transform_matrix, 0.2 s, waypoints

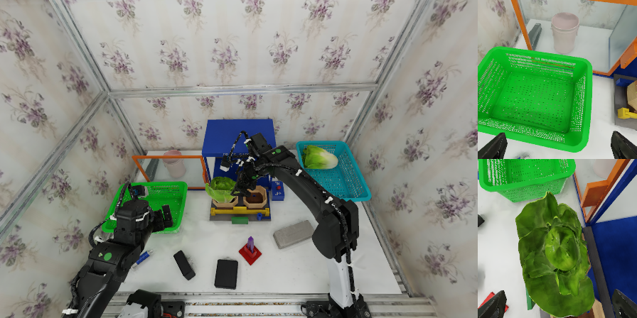R 384 25 212, 11 62 -78, 98 -20 -2, 95. L 256 302 243, 78 17 -60, 21 -98 -1, 96. Camera -60 -4 860, 66 2 -75, 0 -100 -3
right matrix: 0.162 0.981 0.111 0.384 0.760 -0.196 0.620 0.025 0.630 -0.016 -0.777 0.212; gripper: 0.095
left matrix: 0.586 0.206 0.784 0.256 0.117 -0.978 0.170 0.302 0.802 -0.007 -0.597 0.243; gripper: 0.096

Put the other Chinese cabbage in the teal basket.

right matrix: 0.158 0.981 0.115 0.386 0.759 -0.195 0.621 0.031 0.631 -0.010 -0.776 0.209; gripper: 0.096
left matrix: 0.586 0.205 0.784 0.256 0.116 -0.979 0.169 0.302 0.802 -0.008 -0.597 0.243
